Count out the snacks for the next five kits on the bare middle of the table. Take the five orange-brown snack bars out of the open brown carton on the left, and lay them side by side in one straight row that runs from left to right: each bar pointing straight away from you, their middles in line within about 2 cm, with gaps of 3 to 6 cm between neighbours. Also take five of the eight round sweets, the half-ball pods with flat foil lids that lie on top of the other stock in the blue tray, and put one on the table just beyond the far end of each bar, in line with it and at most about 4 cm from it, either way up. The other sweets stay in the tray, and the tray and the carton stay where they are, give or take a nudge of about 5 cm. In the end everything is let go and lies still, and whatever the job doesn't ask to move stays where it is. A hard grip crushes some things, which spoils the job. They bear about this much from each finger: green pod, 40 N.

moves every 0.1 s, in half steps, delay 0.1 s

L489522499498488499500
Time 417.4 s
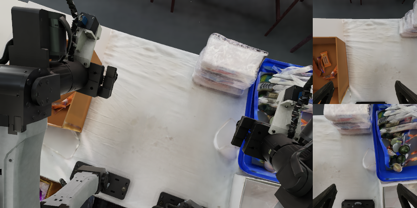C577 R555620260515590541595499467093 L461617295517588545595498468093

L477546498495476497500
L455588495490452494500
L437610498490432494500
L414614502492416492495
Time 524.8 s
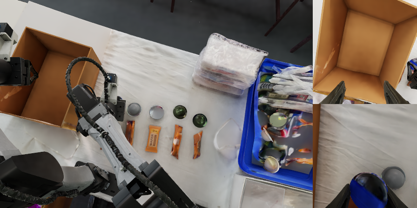C577 R459683291507590544599499487051 L406638300500597525600500501059

R484488519510506497500
R501486510508506498500
R501486510506506498500
R500488508506504498500
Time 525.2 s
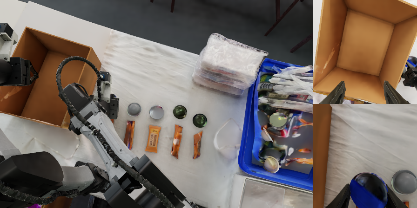C577 R456684293507589546599499487051 L406638300500597525600500501059

R500488508506504498500
R500488508
R497492505
R499494502
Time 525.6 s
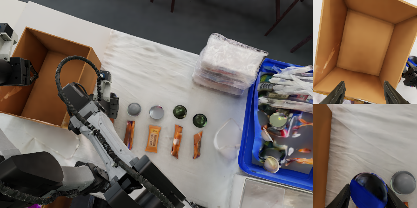C577 R456682294508588547599499485051 L406638300500597525600500501059

hold
hold
hold
hold
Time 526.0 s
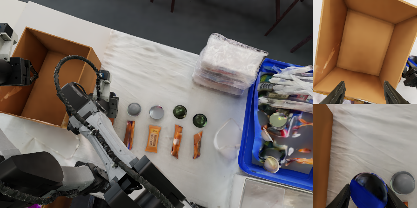C577 R456682294509587548599499485051 L406638300500597525600500501059

hold
R495516497500484500500
R493528496502470499500
R490544494502456499500
R486546495503450503500
R478530504504460507500
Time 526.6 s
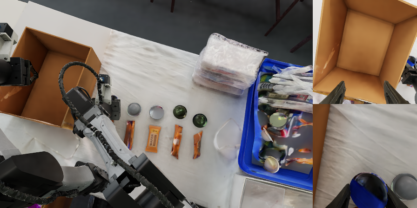C577 R456689292506588547600495496051 L406638300500597525600500501059

R476518512507472511500
R479504516507484511500
R487504507504490509500
R495504503502492506520
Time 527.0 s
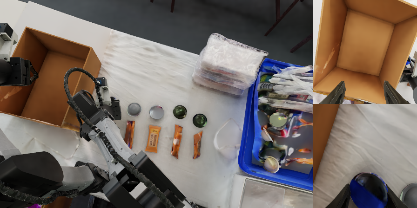C577 R454692292499587549600497508051 L406638300500597525600500501060

R498504501499494504520
R500504500499494504512
R500504500499496504500
hold
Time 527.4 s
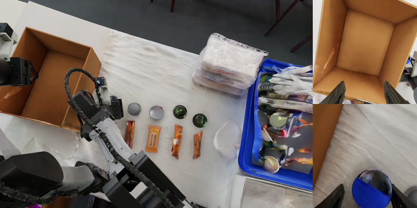C577 R454692293497587549599498510070 L406638300500597525600500501060

hold
R496472501
R498448501
R511410493498502501500
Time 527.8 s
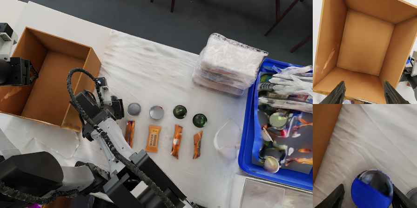C577 R454693292496587549599498511070 L406638300500597525600500501060

R522374490498504501500
R556360471492510502500
R591370447485514500500
R619392425476518496500
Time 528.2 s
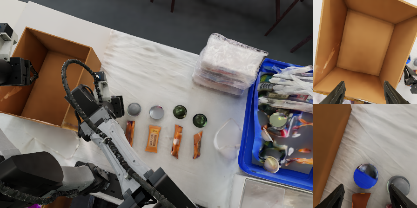C577 R457676291495587549600501510070 L406638300500597525600500501060

R630410412469520494500
R628426404465520493500
R625434403463520493500
R600444416467516494500
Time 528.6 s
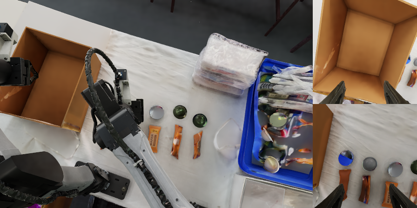C577 R476659282498591541600502500070 L406638300500597525600500501060

R577450430474512496500
R541466452482506496500
R522482467489504497500
R509488479493502498500
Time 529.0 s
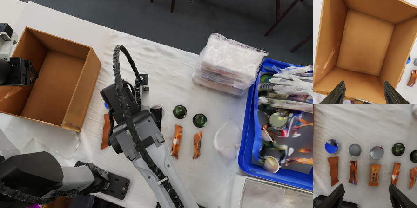C577 R487653275502595532600500493070 L406638300500597525600500501060

R507488486
R506488490
R504486491
R502486493
